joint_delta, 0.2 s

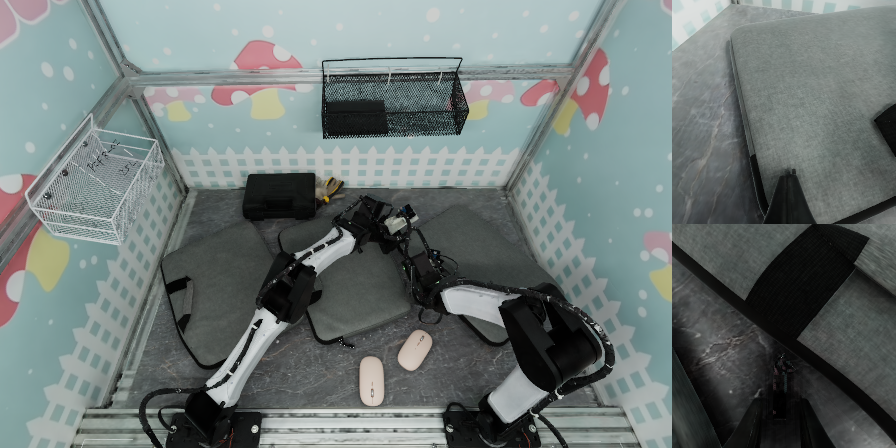R joints 27 95 44 -14 20 38, 332 -206 14, 51 -14 -85, -27 -96 0, 23. L joints -37 158 137 -17 32 22, 498 -174 43, 22 -82 -53, -96 -27 1, 0. Camera -124 36 886, 63 0 -78, 0 -100 0

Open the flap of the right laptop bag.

R501467499492502498501 L498522502483494499500
